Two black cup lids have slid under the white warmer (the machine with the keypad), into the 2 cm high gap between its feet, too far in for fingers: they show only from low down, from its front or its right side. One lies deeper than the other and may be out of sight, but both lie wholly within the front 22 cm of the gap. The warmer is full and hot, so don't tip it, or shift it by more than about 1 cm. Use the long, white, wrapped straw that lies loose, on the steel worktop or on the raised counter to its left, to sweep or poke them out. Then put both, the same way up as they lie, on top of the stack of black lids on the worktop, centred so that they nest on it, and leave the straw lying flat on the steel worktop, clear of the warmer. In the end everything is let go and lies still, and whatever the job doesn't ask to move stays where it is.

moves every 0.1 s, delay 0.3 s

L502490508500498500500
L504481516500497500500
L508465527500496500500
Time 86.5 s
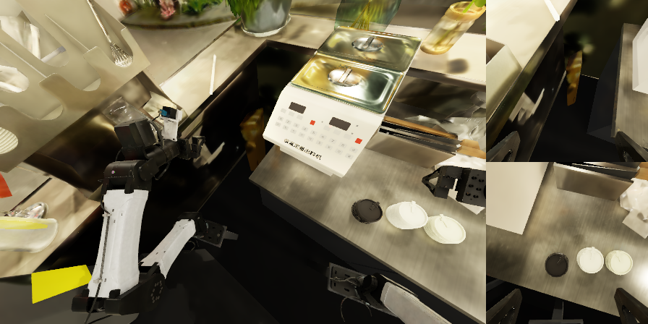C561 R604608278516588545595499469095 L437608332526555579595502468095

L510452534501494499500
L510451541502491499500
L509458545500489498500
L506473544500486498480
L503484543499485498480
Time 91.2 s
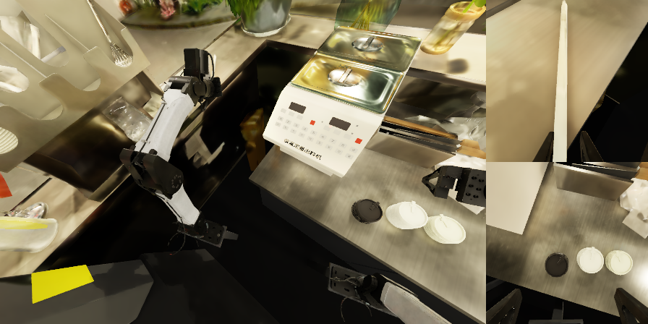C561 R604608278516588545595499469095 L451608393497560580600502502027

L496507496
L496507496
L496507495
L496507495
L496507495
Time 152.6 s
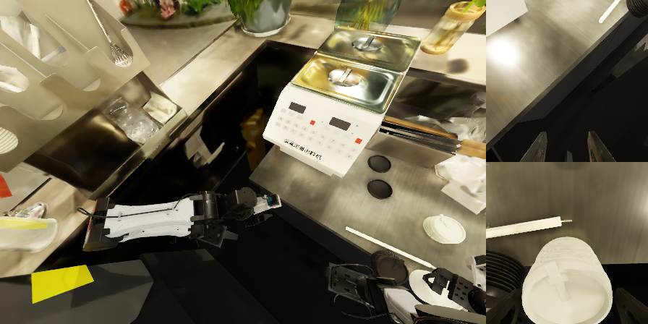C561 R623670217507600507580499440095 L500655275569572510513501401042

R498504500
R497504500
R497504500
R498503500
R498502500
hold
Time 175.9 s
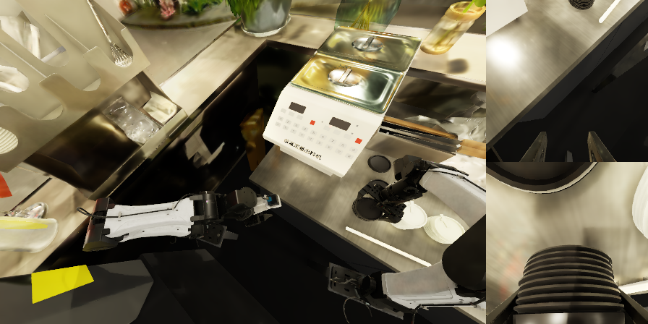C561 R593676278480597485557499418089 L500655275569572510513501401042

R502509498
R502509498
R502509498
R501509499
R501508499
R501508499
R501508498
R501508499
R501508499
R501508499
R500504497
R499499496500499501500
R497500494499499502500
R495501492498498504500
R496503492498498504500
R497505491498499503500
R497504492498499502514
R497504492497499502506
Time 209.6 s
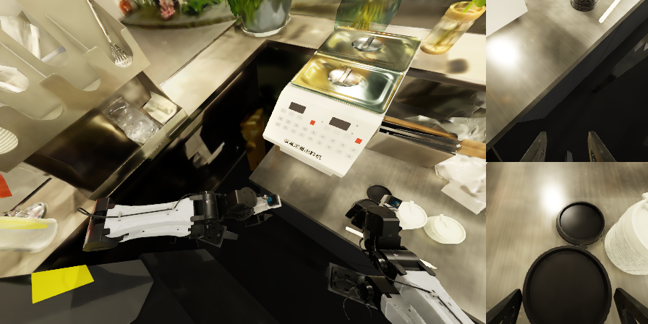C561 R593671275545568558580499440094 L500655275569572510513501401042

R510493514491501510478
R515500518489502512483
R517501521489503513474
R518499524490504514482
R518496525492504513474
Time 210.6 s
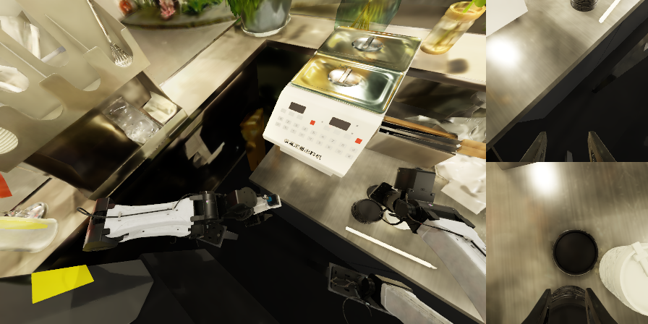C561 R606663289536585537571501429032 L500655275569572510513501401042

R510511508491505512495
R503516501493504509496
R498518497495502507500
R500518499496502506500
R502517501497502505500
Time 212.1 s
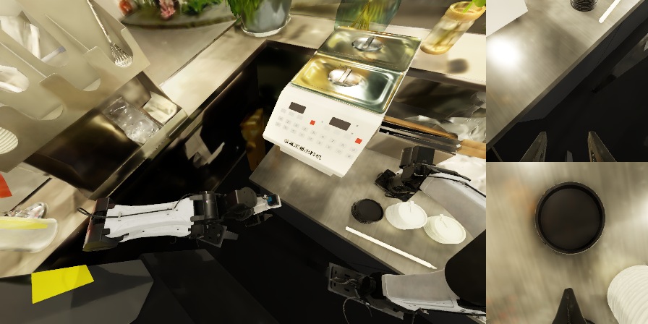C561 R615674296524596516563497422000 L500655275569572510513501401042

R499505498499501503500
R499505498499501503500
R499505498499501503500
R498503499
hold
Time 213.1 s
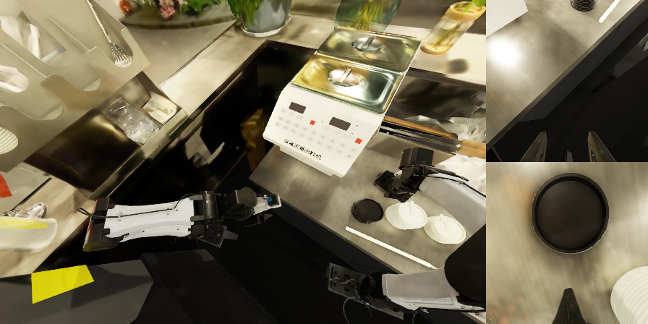C561 R614677296522596516562499422000 L500655275569572510513501401042

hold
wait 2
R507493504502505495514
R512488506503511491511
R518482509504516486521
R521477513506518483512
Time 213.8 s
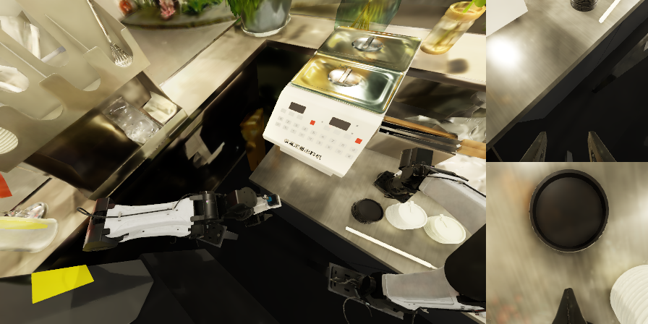C561 R614677296521597515562498421001 L500655275569572510513501401042

R521478515507517482522
R522481513507517482515
R523486511507517482522
R523489511507516482515
R523490511508516482521
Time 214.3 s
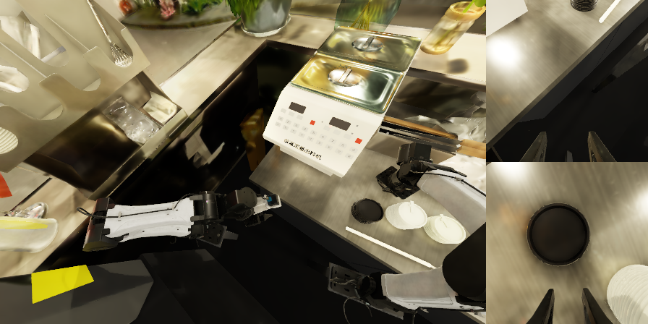C561 R619672299536592514547495412034 L500655275569572510513501401042

R523490512508516481514
R523489512509515481521
R523488513509515481514
R521489512509514482523
R519490513508513484516
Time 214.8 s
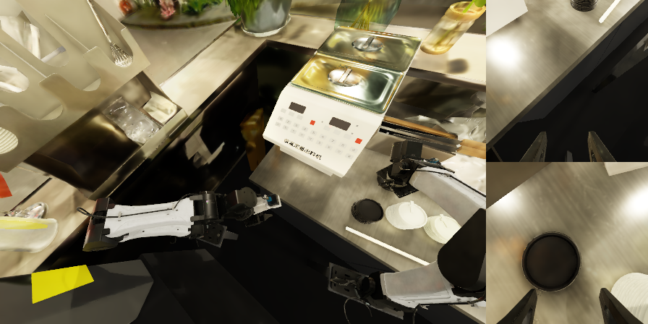C561 R625671301554584510529493405068 L500655275569572510513501401042

R513496512507509487509
R509500511505506490500
R505502509504503493500
R503503507503502494500
R502502506503501495500
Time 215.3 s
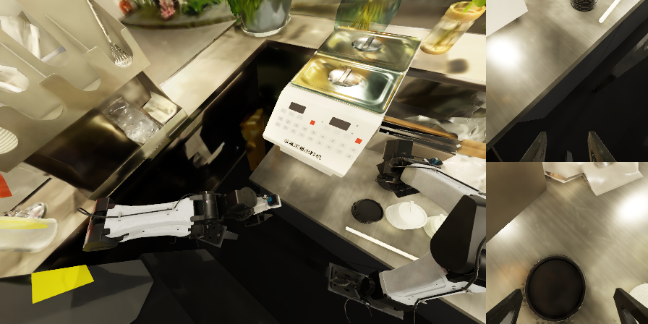C561 R630672304566575507515496401093 L500655275569572510513501401042

R501503505502501496500
R501505503501500496500
R500507502500500496500
R500506501500500496500
R500504500500500497500
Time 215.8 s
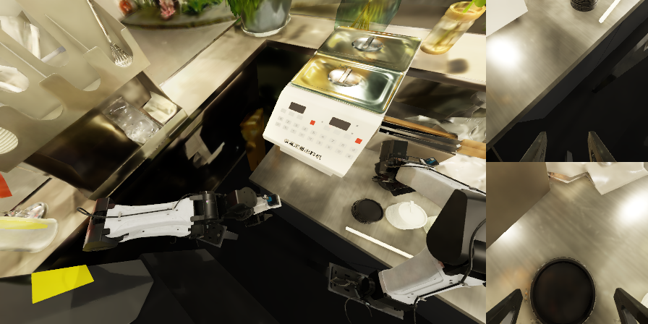C561 R631675306568573508514498401093 L500655275569572510513501401042

R500502498499500497500
R500500498499500497500
R500500498499500497500
R501500498499500497500
R501500498499500497500
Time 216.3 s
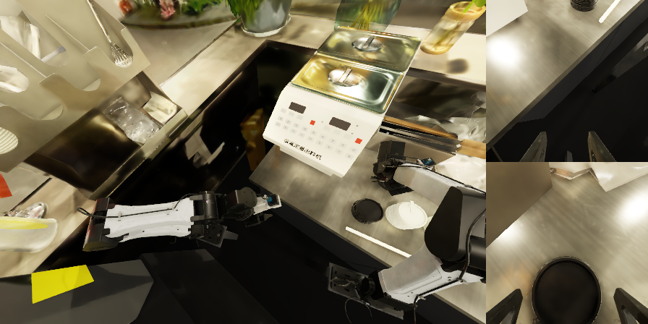C561 R631676307568573509514499401093 L500655275569572510513501401042

hold
hold
hold
hold
hold
hold
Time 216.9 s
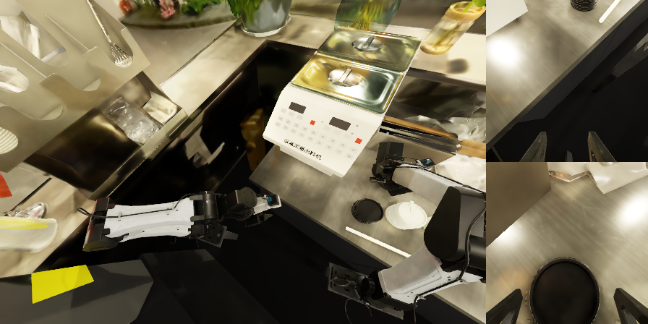C561 R631676307570571508514498401094 L500655275569572510513501401042

R498505500
R496508501500501500500
R496507501
R497507502
R499506502
R500505501
R500507501
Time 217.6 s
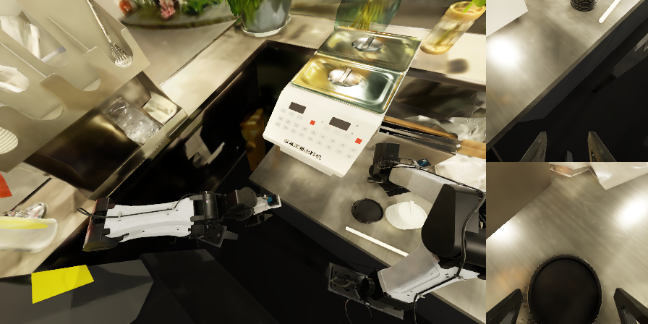C561 R630679307570571508515496401094 L500655275569572510513501401042

R500507500502501500500
R500506501
R500503501
hold
hold
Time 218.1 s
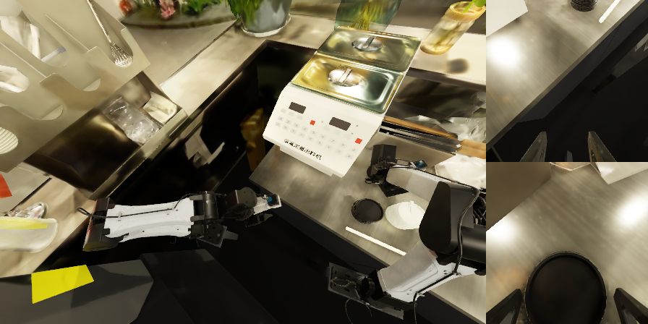C561 R630681307570571508514497401094 L500655275569572510513501401042

hold
R499503500
R499505500
R499507500
R499507500
R500504501
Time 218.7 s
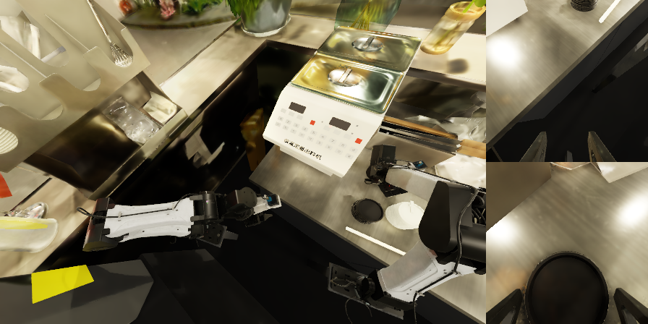C561 R630682307570571508514498401094 L500655275569572510513501401042

R500503501
R499502500
R499502500
R499502499
R499502499
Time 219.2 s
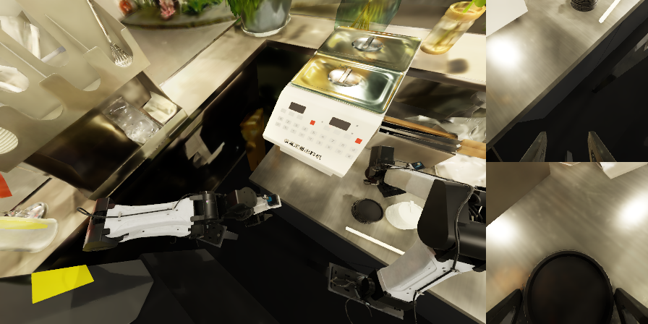C561 R630683307571570508513498401094 L500655275569572510513501401042

R499502499
R499502499
R499502499
R499502499
R499502499
R499502499
R499502499
R499501499
hold
R499501499499499501485
R499501499499499501485
R499501499499499501489
R499501499499499501490
R499501499499499501490
R498492500498497502490
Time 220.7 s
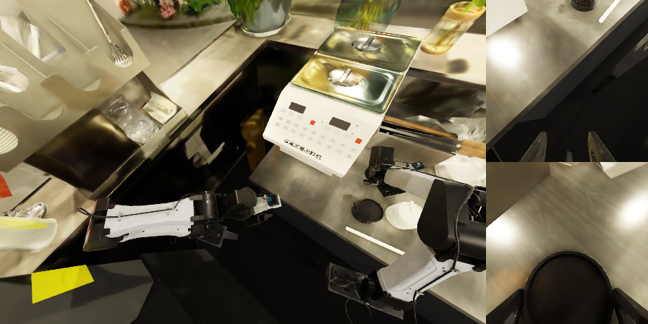C561 R630683307571570508513499401089 L500655275569572510513501401042

R497483501497495502490
R494475502496488502490
R490467504496481503490
R489462507499477501490
R490457511502474500490
R490455515505474498490
R491455517507473498490
R490454515509474498490
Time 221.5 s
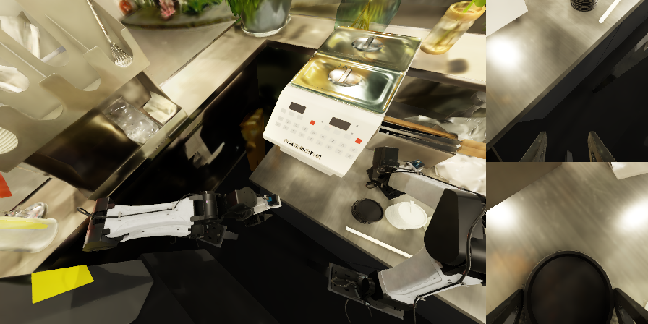C561 R625680305564575513530491405089 L500655275569572510513501401042

R488454512510474497490
R482457503510476497490
R478460495510477497490
R485466499510484497490
R483470496510486497490
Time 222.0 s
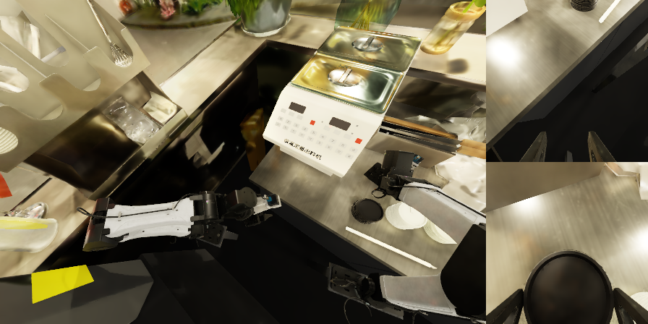C561 R618670304554577533559493420089 L500655275569572510513501401042

R481473493510488497490
R480475490509489497490
R477472490509488497490
R475473487509488497490
R477477486508489498490
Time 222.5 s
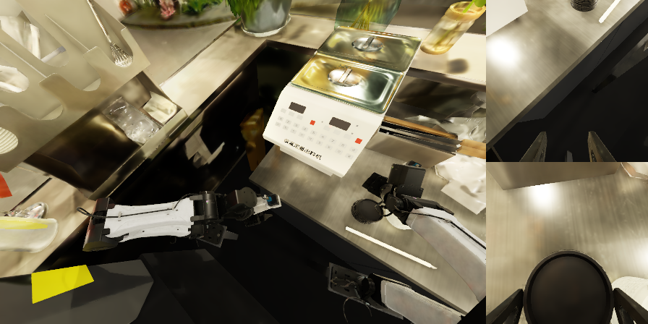C561 R610666295546577545574495433089 L500655275569572510513501401042

R476479483507492498490
R476479482508495498490
R480482485507497498490
R479484484508502498490
R477486485508506498490
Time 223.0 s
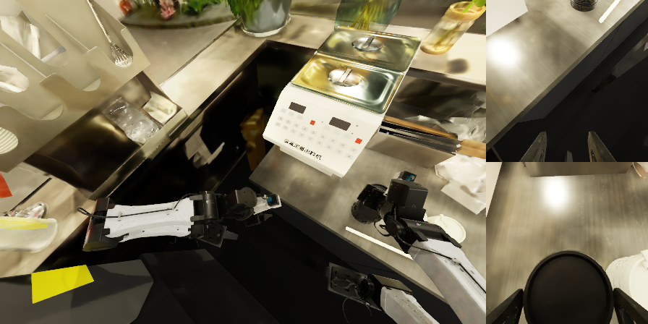C561 R599662287539575554583497444089 L500655275569572510513501401042

R471490488508505498490
R476491492507505499490
R483491496507506499490
R489490498507507500490
R491490500507506499490
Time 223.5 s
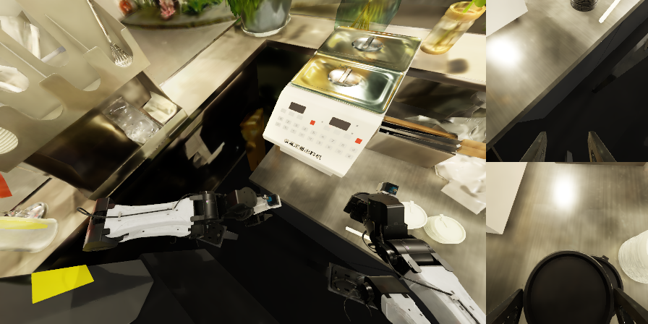C561 R585662280535574558587497451089 L500655275569572510513501401042

R493490502507505499490
R494490503507504499490
R496489504507503500490
R497489504507503500490
R496489505506503500490
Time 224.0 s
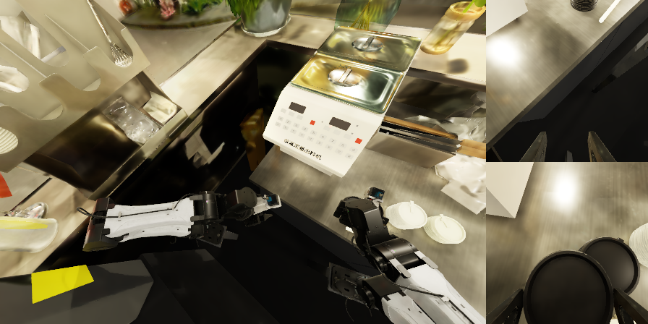C561 R577664277535574558588496452089 L500655275569572510513501401042

R495489505506502500490
R496489505506502500490
R499486507508503500490
R501485508508504500490
R502485508508504500490
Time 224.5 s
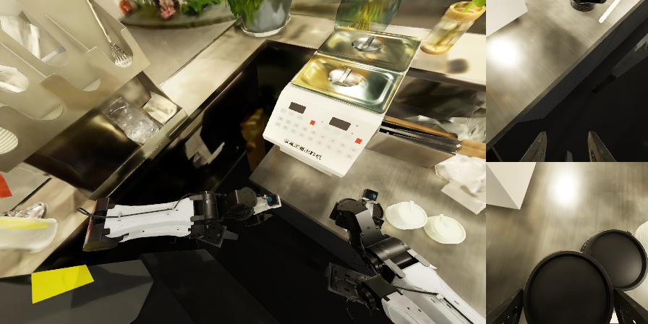C561 R574665276534575557589495454089 L500655275569572510513501401042

R502485508508504500490
R502485508508503500490
R502485508508503500490
R501486508507503501490
R500487508506502501490
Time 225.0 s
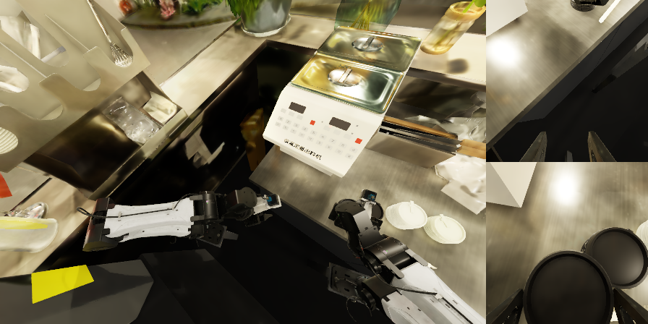C561 R574665275534575557589495454089 L500655275569572510513501401042

R499490507505501501490
R498492507504500501490
R498494505503500501490
R499497503
hold
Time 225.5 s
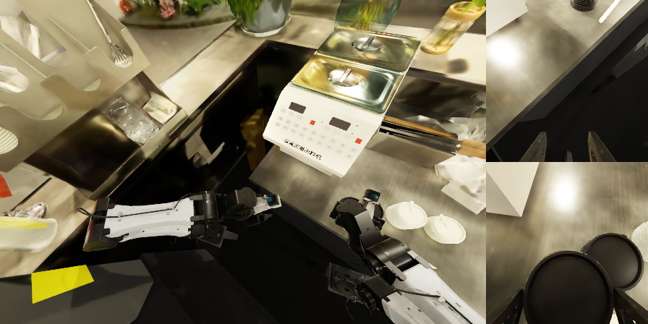C561 R574663276536572559587497451089 L500655275569572510513501401042

hold
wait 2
R507503499498496500490
R515505498496492500490
R523508497496490500490
R524514495495488499490
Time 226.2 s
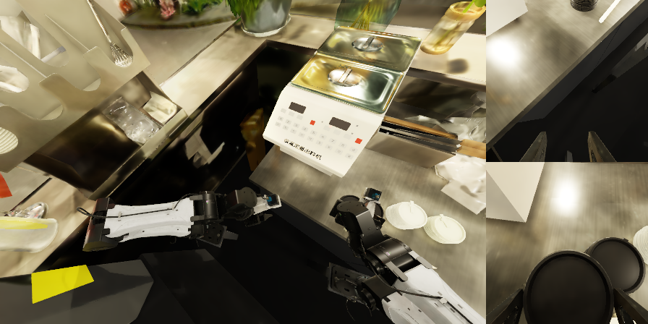C561 R574661278535571561587499451089 L500655275569572510513501401042

R524516495495489500490
R522514497496491500490
R515511499498492501490
R509512500499493501490
R507514499499496501490
